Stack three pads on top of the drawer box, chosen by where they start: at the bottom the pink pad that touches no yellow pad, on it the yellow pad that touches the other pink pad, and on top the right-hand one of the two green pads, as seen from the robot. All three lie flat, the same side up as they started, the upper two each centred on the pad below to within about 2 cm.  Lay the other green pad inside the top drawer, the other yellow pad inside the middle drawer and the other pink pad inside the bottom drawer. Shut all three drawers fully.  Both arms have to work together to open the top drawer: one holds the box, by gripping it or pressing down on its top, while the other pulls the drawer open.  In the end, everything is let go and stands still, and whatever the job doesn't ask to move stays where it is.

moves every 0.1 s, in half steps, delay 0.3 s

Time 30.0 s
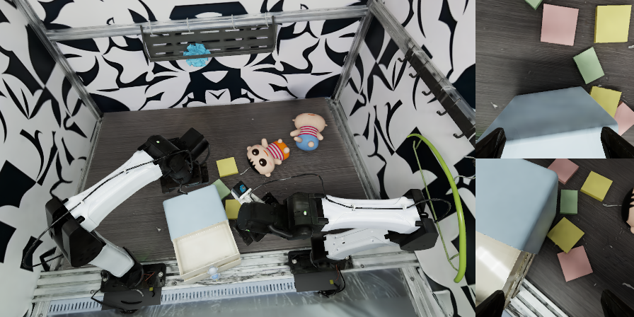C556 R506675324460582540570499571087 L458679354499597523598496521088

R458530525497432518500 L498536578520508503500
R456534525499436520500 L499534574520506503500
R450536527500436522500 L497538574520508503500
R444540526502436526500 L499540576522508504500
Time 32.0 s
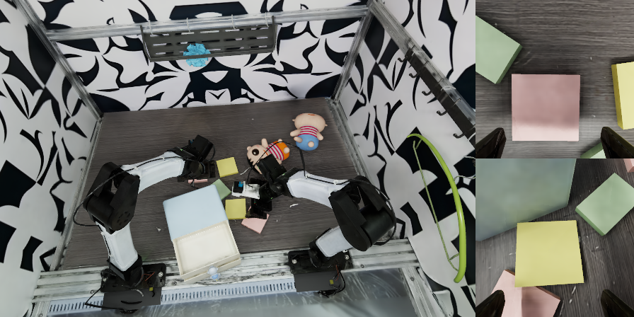C556 R505715348443582498503504600087 L458716383496592538599500511088

R466500494497492516500 L492500524510500503500
R468494494497492516500 L492496522508500503500
R471492492497492516500 L492490522508500503500
R471492492495492516500 L493490520508500503500
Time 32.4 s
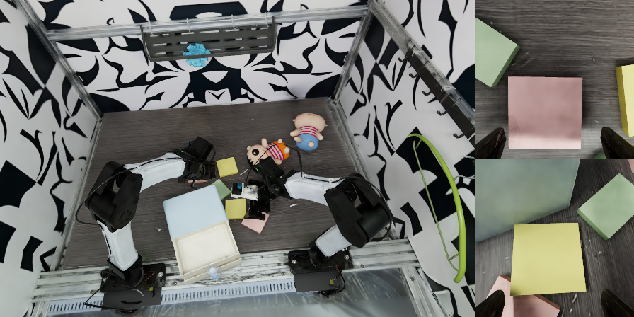C556 R504717348442582498501503600087 L458718383496592539599499511088

R472492492495492516500 L493490520508500503500
R473492490495492516500 L495490520508502503500
R475490490495494514500 L495490518508502503500
R480490493495496512500 L497492514506500502500
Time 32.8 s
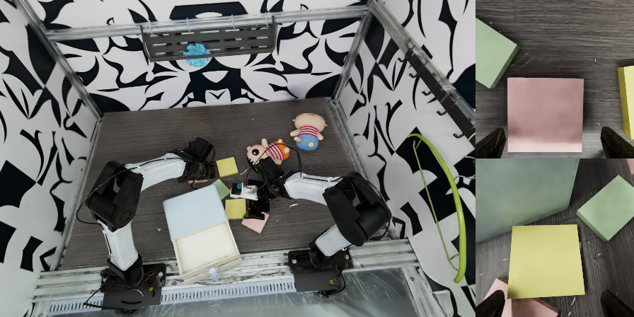C556 R503717349441581499501502600087 L458719384496592539599499511088

R488494493495498508500 L499494508
R494496498 L502496504
R498498498 L502496504
L504496502
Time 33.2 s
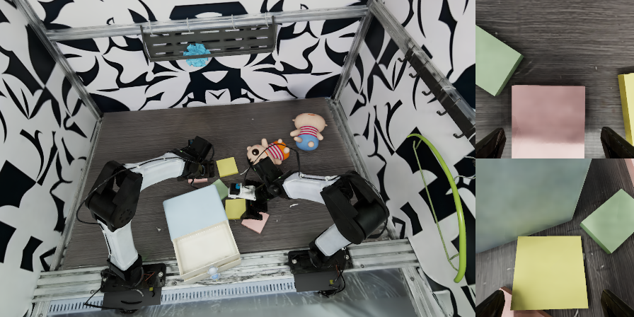C556 R500716348437578496498504600087 L457718385495591541599500511088

L504496502
L504496502
L504496502
hold
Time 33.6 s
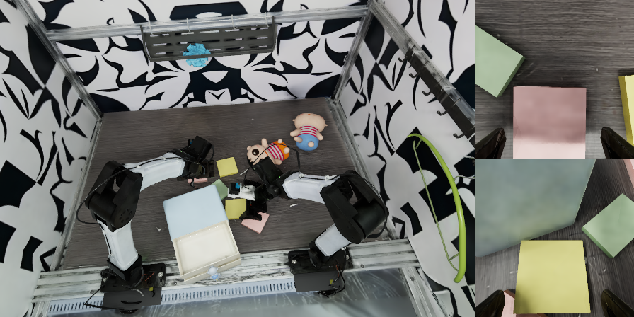C556 R500716348436577495498505600087 L457718386495591542599501511088

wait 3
L496502498498502500500
L490504497
L490508497
L492514497
L494514496
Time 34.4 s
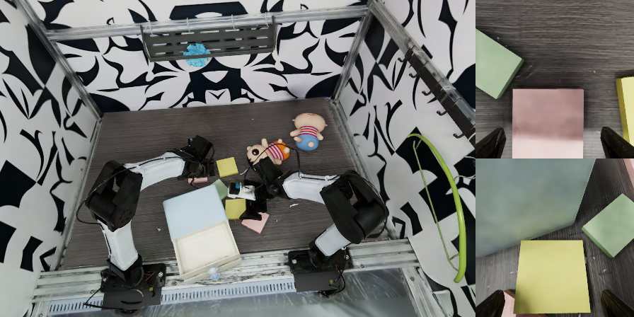C556 R500716348436577495498505600087 L457717386495590542599501511088

L496514494
L495514492
L495514492
L495514492
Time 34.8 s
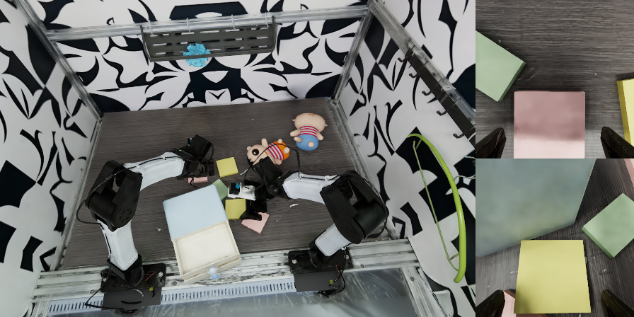C556 R500716347436577495498505600087 L456717387495590543599500511088

L495512492
L496508494
L500504498
hold
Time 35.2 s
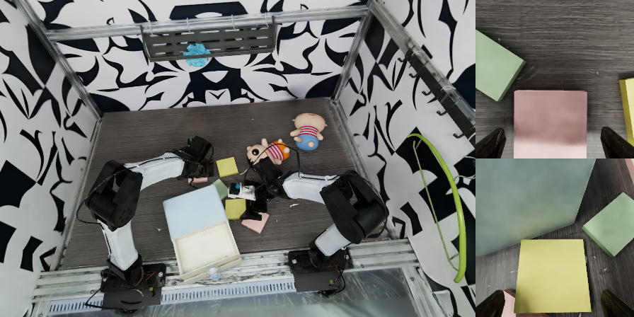C556 R500716347436577495498505600087 L456718386495590542599501511088

hold
hold
hold
L500502500
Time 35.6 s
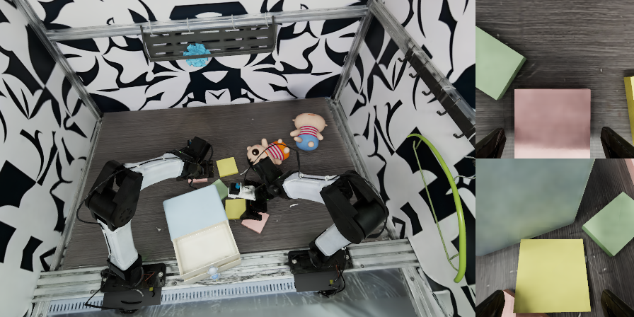C556 R500716348436577495498505600087 L456719386495591542599501510088

L500506502
L498512502
L498516504
L498518504
L500516502
L500508502
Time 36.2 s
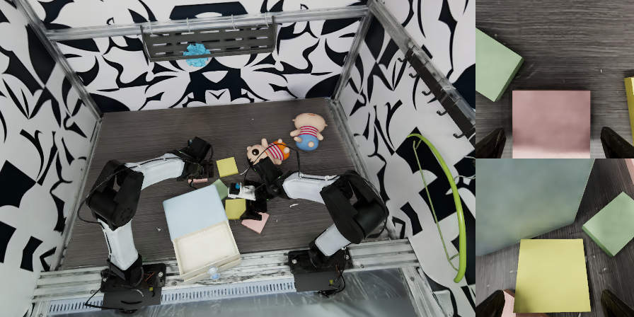C556 R500716348436577495498505600087 L456720386495591542599500510088

hold
hold
hold
hold
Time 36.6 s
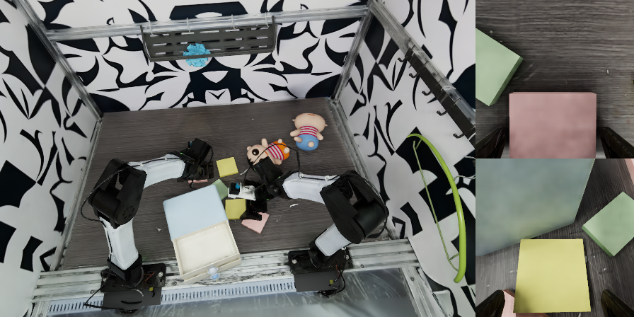C556 R500716348436577495498505600087 L456722386495591541599501510088

L500502498500502500471
L500502498500502500471
L500502498500500500484
L498502498500500500486
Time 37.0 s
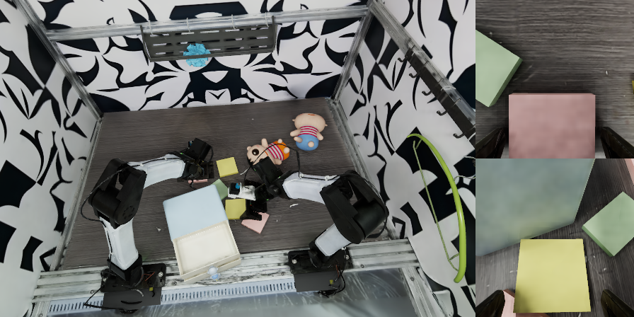C556 R500716348436577495498505600087 L456722387495591542599500510082

L498492496500500500486
L498484494500500500486
L499456488
L499430482
L502404472500498498490
L508382472504496496490
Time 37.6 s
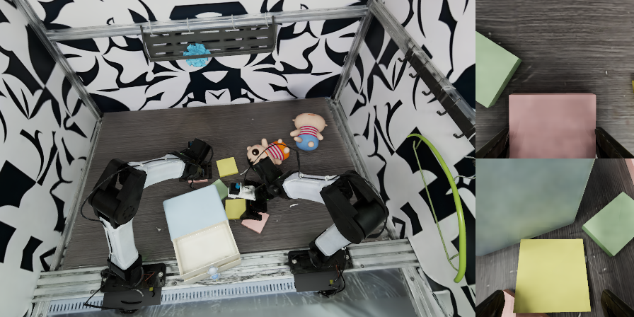C556 R500716348436577495498505600087 L456722387496591542600500510074

L512374477506494494490
L514378471505492492490
L509386463502490494490
L505390454502488494490
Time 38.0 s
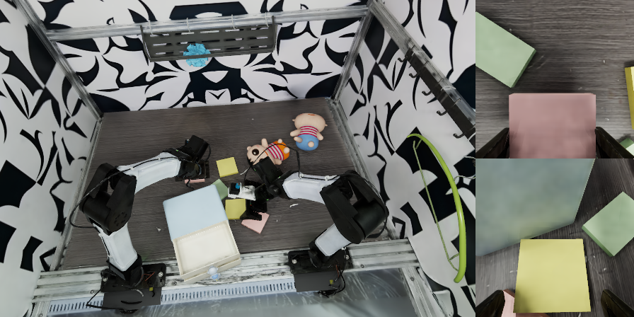C556 R500716348436577495498505600087 L454713383495592540599501510074

L503410462502490496490
L503408460504490496490
L501404456504490496490
L504396448504490496490
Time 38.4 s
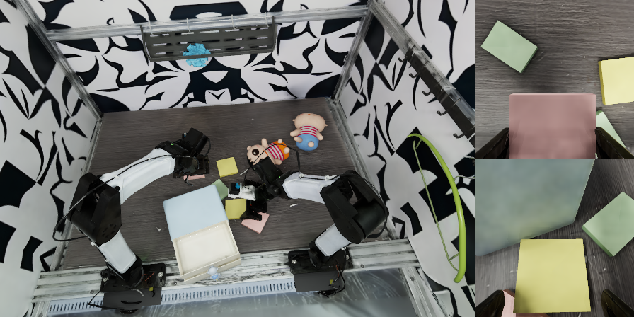C556 R500716348436577495498505600087 L456700378496592540599498513074

L501406460506490494490
L501412452506490496490
L498418442506490498490
L503414428506492498490
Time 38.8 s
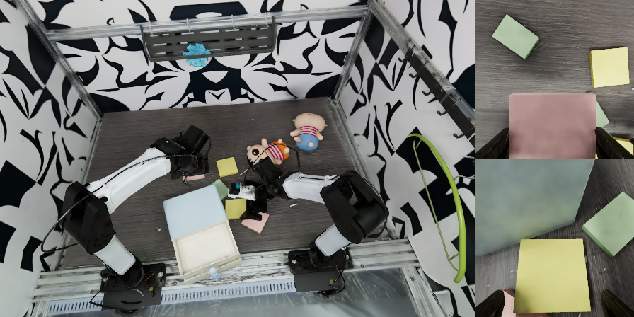C556 R500716348436577495498505600087 L458690372497592539599497515074

L500424444506492498490
L498432440508490499490
L501446432506490500490
L504450416506492502490
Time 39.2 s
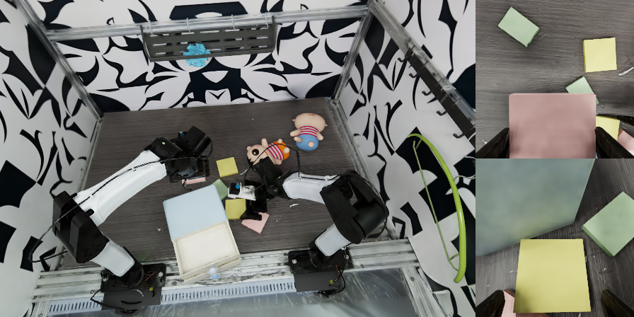C556 R500716348436577495498505600087 L460681364498592538599496515074

L501454434506492500490
R498504500 L495458433506490502490
R496508500 L495464429508490503490
R494510500502498498500 L500466420508492503490
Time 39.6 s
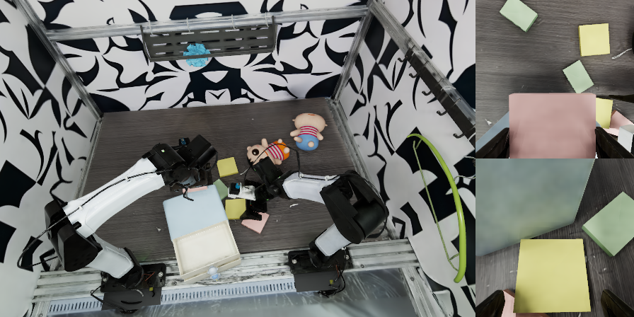C556 R500716348436577495498505600087 L463677353498593538599496515074

R496512500 L499466434508494501490
R496518502 L490472445508490503490
R494520502 L485478455508488503490
R494522502 L487478459508490503490
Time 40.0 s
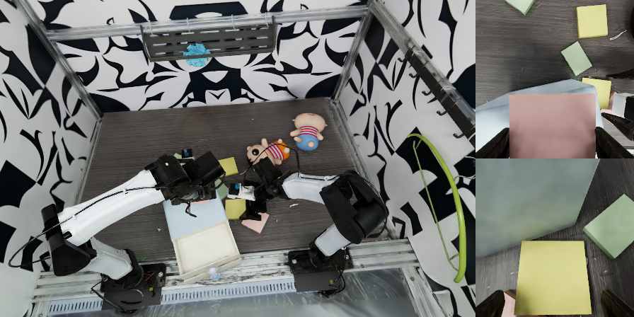C556 R499716347436577495497504600087 L466675341497593538599498514074

R494520502 L489480463508492503490
R498520502 L484480471508492503490
R500520500 L484480475510492503490
R500518498 L483480479508494503490
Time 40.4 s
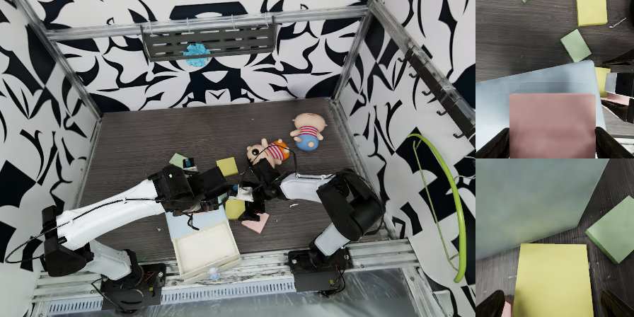C556 R498718347437577495496504600087 L468674334495592538599499515074

R500520496 L483480481508494503490
R502520494 L483480483508494503490
R502522494498502496500 L483480483508496503490
R504520494 L485480487508496503490
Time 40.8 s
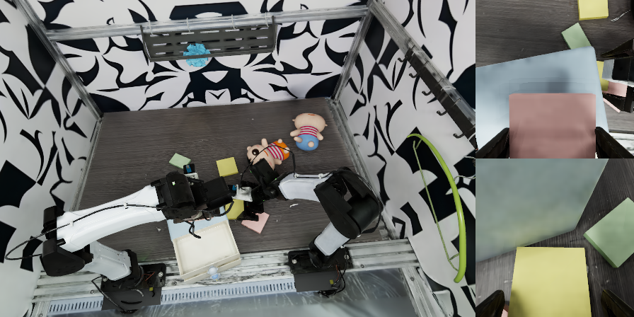C556 R497718348436577495496503600087 L469674330494592538599499516074

R504518496 L482480493508496503490
R506518496 L482480499508496503490
R506518496 L482480501508496503490
R506516496 L484480501508498503490
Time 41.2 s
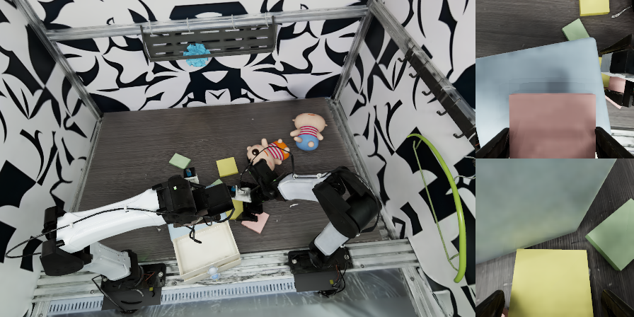C556 R496719347436577495496502600087 L469674327494592538599500516074

R506516496 L484480501508498501490
R506514496 L486482501506498500490
R504508498 L490484501
L496488502
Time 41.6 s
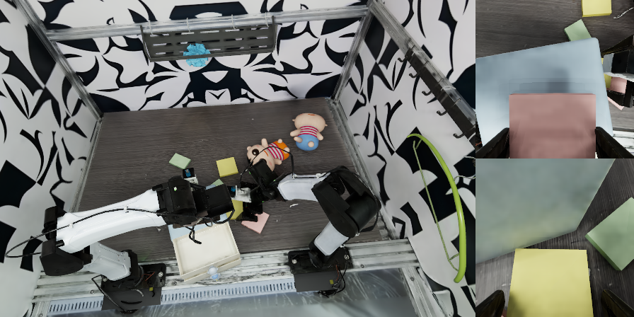C556 R496720347437577495496503600087 L468674327492592539598501517074

L500492502
L502498500
hold
hold
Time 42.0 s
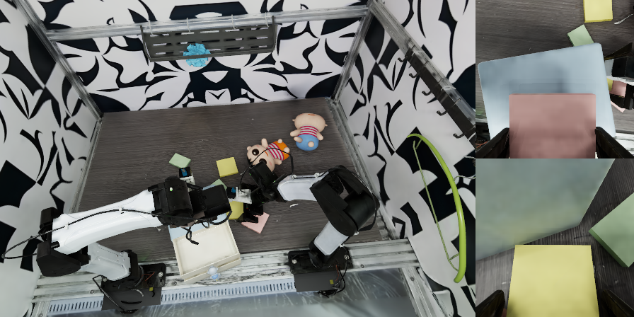C556 R497721347438578495497504600087 L466672327492591541598501518074

hold
L502508506
L499516512
L496532524
L492548533
L494554532
L502552522
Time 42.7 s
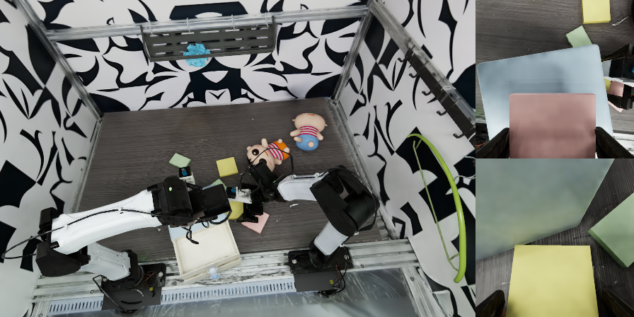C556 R497721347437578495497503600087 L467672327493591542598499518074

L509538513500506498490
L507530509500506496490
L506518506
L504514504
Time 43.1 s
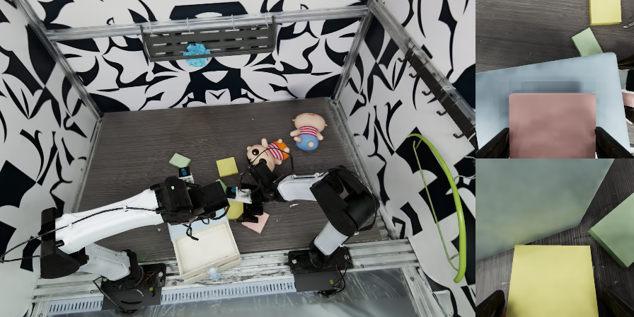C556 R497721347437578495497503600087 L465679331491591541598501519074

L502510504
L500512504
L498512504
L498512502
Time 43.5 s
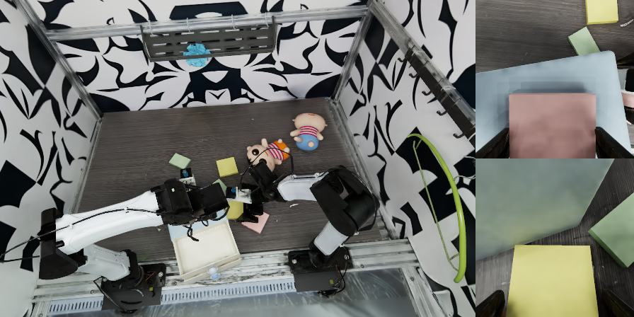C556 R497721347438578495497503600087 L465681332493590543598499518074

L498510502498502502515
L500508500498502500515
L502504500498500500513
L500504498
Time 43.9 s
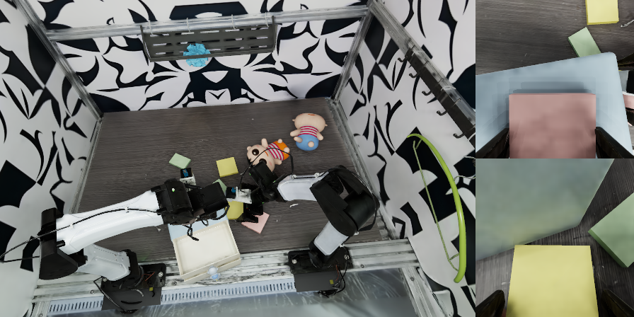C556 R497721347438578495497503600087 L465682332493590543598500517074

L500502496
hold
L500494498
L500486498
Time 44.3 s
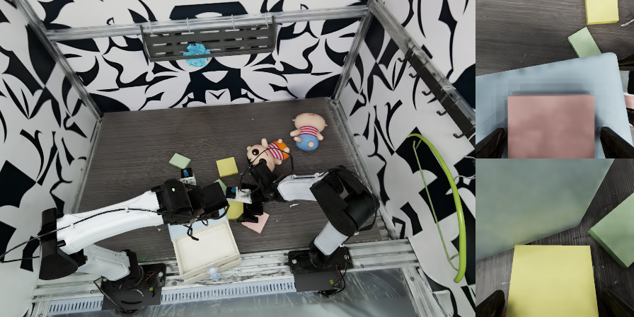C556 R497721347438578495497503600087 L465682332493590543599499517087

L498462502498498500500
L497438508498494500500
L487438535496482498490
L474456556492472499490
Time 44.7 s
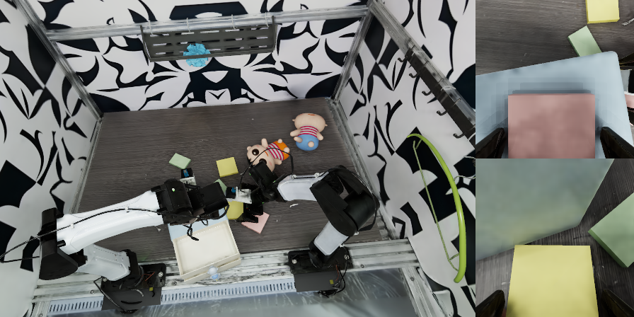C556 R497721347438578495497503600087 L465681332493591542599500517087

L471484542490478505494
L475504544488480505500
L476514550488480503500
L477516567488474501500
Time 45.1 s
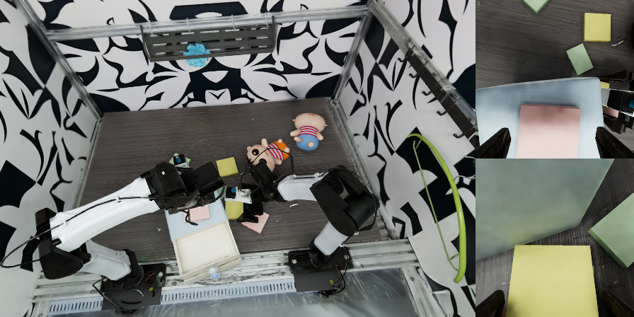C556 R497721347438578495497503600087 L463672339493591541596495528078

L476522577490472499500
L484526577492476497500
L484532577492476495500
L496522556494486496500
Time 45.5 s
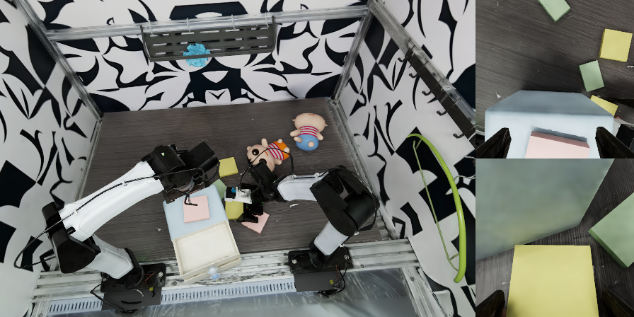C556 R497721347438578495497504600087 L458674348486593534591499542078

L496524558496486496500
L493526564496484494500
L486536577496478494500
L490530561496482496500
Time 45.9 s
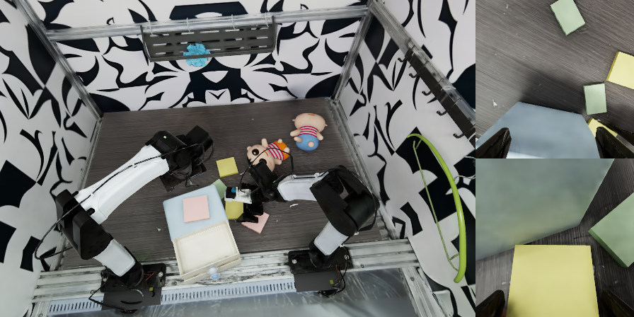C556 R497721347438578495497504600087 L453679358482594527584501554078

R500500500500500500471 L494532560496484496500
R500500500500500500471 L493532564498484494500
R500500500500500500485 L486540577498478494500
R500500500500500500486 L488534561498482496500
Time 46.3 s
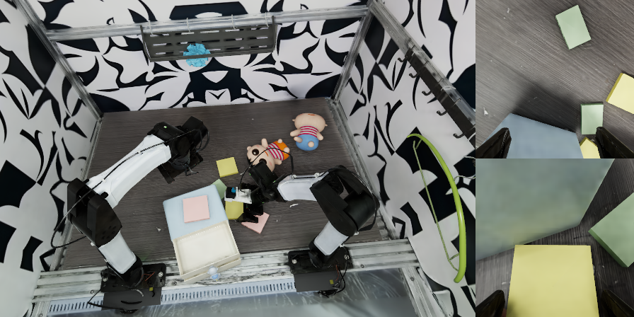C556 R497721347438578495497504600081 L449684368480595522577501563078

R500500500500500500486 L490536559496482494500
R500500500500500500486 L490538561499482492500
L485544575499478492500
L486540559498480494500
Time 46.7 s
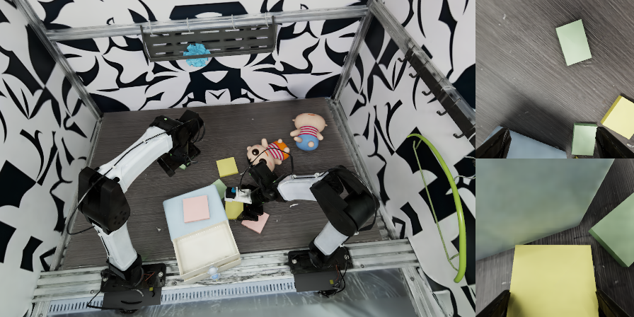C556 R497721347438578495497504600073 L446689377480596518571501570078

R502496500 L488542557496480494500
R502492500 L488544557496478494500
R504490500 L485552569499474492500
R502488498 L484546551496478494500
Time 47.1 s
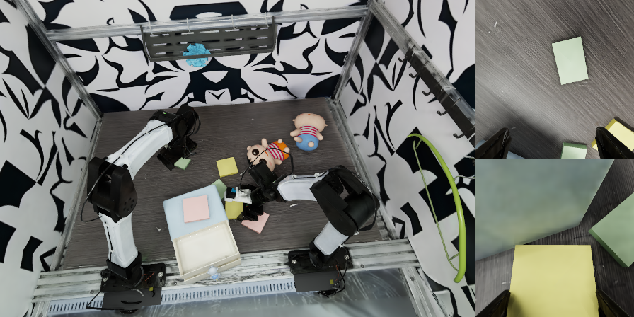C556 R497721347438578495497504600073 L442695386481597515564501577078

R508476499 L485554543496478494500
R512466499 L491552539496480494500
R512460501 L495554544498480494500
R508458507 L493552538498482494500
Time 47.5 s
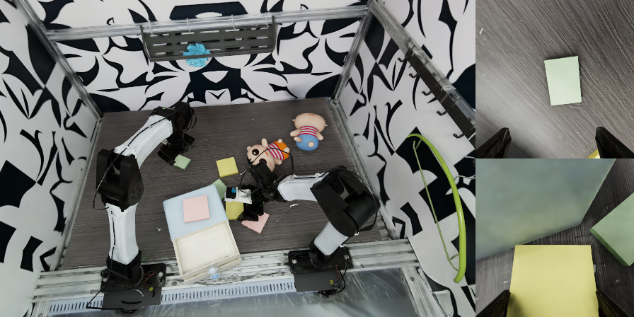C556 R498721346438578495497504600073 L438702394482598511556501583078

R505456508 L496548524498486496500
R503452510 L501540516498490498500
R501450512504498506490 L503538512500494498500
R499452510504498506490 L503540510
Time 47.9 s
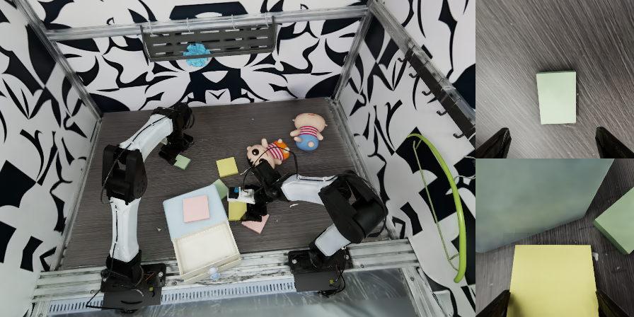C556 R501718345440580494497506600073 L436709399484598509549500587078

R499456510504498506490 L502540506
R497458508504496506490 L498542502496494500500
R497458508504496506490 L496546500494494500500
R495456508503496508490 L496546500494494500500
